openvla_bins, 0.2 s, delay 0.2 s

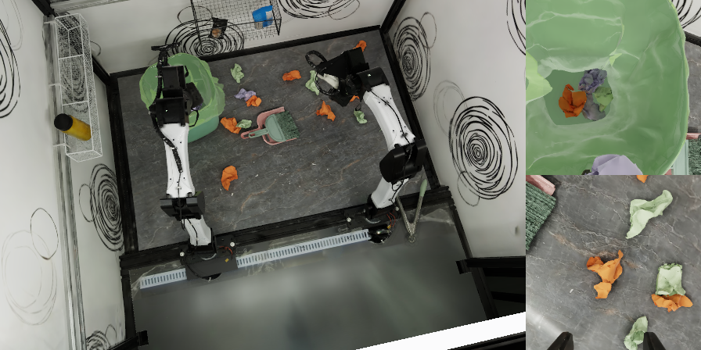R 250 -282 1253, -21 -7 98, 59 -80 6, 43. L -231 -239 1126, -4 -32 95, 88 -46 -12, 21. Camera 1350, 1 -25 -97

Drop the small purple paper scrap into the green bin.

128 128 128 128 128 128 122 129 136 134 119 131 125 0
